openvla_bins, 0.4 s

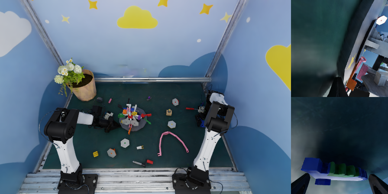R 422 192 972, 4 83 55, 99 -11 8, 93. L -185 204 969, 82 26 51, 51 -74 -43, 0. Camera 889, 0 -63 -77

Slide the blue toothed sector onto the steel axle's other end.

128 128 128 128 128 128 255 128 128 128 129 128 128 0
